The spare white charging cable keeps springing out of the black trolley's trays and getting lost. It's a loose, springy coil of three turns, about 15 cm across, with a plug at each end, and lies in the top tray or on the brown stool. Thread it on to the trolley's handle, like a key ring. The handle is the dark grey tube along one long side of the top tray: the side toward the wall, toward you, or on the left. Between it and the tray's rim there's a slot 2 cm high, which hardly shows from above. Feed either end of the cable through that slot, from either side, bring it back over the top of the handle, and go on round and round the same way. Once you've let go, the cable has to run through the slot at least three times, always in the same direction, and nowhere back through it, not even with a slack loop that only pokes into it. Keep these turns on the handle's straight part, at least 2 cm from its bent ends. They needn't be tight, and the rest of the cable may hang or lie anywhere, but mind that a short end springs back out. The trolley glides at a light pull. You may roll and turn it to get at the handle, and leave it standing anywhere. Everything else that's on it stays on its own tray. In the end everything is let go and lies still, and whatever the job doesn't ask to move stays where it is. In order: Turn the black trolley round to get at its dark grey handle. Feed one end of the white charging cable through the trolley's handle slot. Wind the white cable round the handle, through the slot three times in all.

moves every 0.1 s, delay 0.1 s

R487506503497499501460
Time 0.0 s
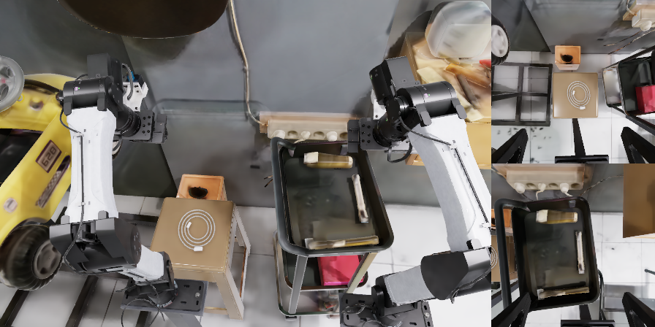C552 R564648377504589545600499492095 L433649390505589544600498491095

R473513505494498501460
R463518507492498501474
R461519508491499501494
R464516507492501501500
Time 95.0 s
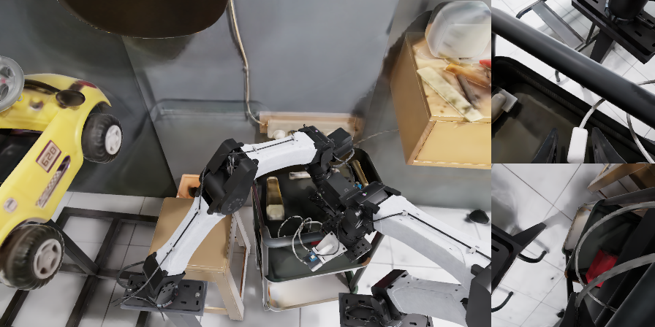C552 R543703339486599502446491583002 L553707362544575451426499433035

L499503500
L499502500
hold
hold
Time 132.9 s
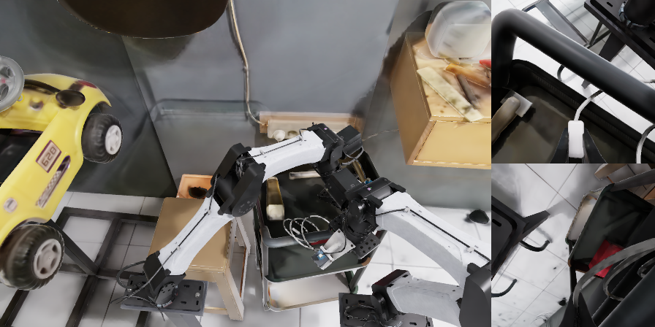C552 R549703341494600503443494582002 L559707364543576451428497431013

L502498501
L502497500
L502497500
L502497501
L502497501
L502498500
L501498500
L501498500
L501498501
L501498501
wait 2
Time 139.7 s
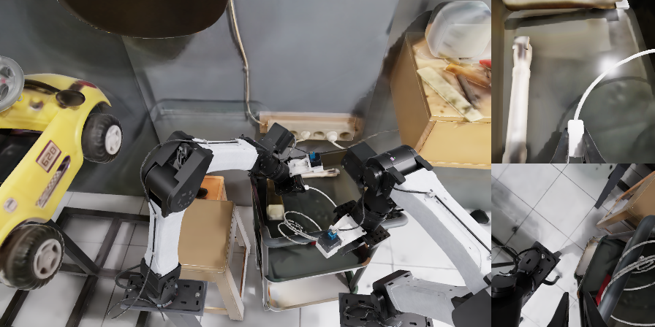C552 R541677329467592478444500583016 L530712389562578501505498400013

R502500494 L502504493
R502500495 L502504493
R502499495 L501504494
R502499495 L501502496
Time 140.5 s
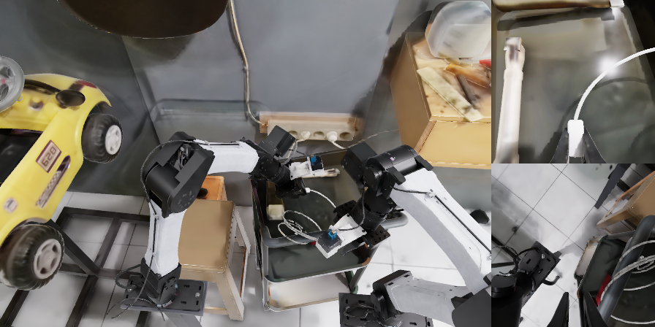C552 R541677329467592478444500583016 L531713387562578501503499400013

R502500495
R502500495
R502500495
R502500495
R502499495
R502500495
R502499495
R502499494
R502499494
R502499495
R502499495
R502499495
R502499495
R502499495 L499507500
R502499495 L499514500
R502499495 L500513500500500500521
R502499495 L501510502500500500521
R502499495 L502507503500500500516
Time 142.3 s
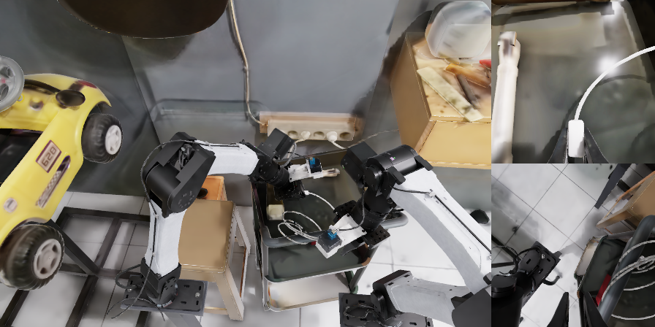C552 R541677329467592478444500583017 L530714387562578501503498400032

R502500495 L502506502
R502499495 L501506502
R502499495 L501506502
R502500495 L494496501
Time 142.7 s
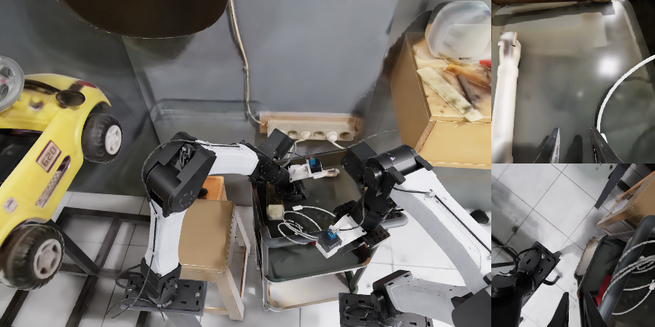C552 R541677329467592478444500583017 L530715387562578500503498400032

R503499495 L486484501
R502499495 L481473502
R502499494 L477464502500502499500
R502499495 L479448506501507498500
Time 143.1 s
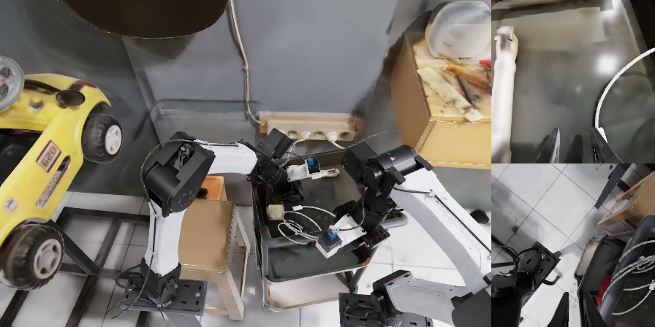C552 R541677329467592478444500583017 L527713387562579499502498400032

R502500495 L483439509500513497500
R502499495 L489429513500518496500
R502499495 L490427511499522495500
R502500495 L488435504496524496500
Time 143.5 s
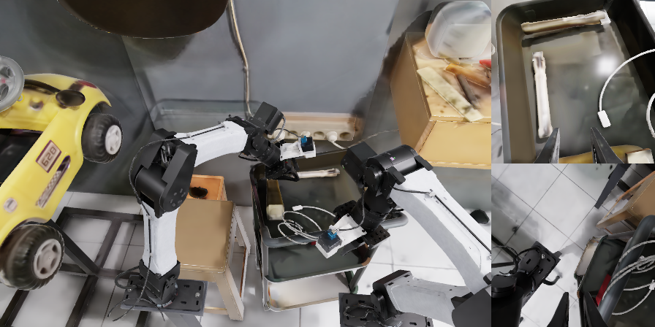C552 R541677329467592478444500583017 L526690396567574496489504401032

R502500495 L485447498492525498500
R502500495 L484472488490518501500
R502499495 L485488482490512503500
R502500495 L486500477491507504500
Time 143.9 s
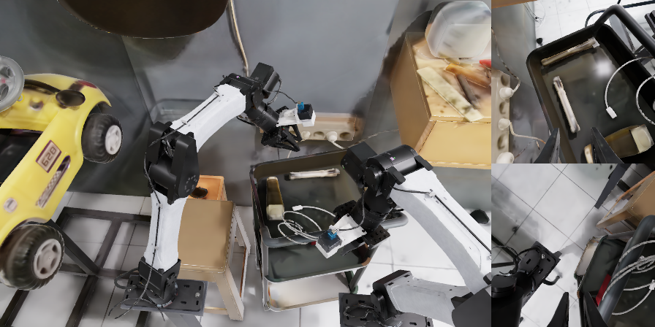C552 R541677329467592478444500583017 L524677400568572484472505404032

R502500495 L491500484493504503500
R502499495 L495498490495502501500
R502499495 L496497493496501500500
R502499495 L498497495
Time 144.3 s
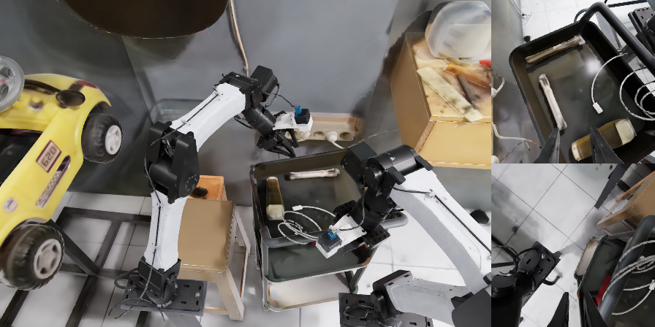C552 R541677329467592478444500583017 L522678396565572478468499405032

R502499495 L499497498
R503500495 L499498500
R503500495 L499498501
R502500495 L499500502
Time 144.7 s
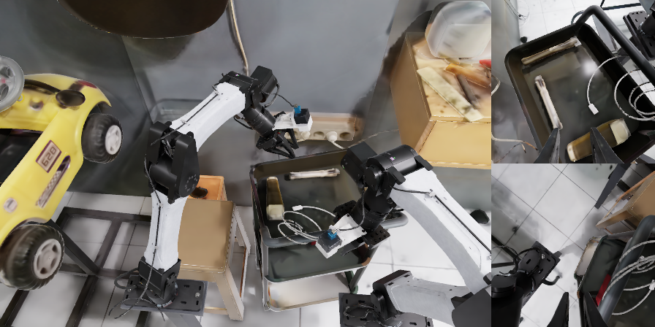C552 R541677329467592478444500583017 L522677395565572476468498405032

R502500494
R502500495
R503500495
R503500495
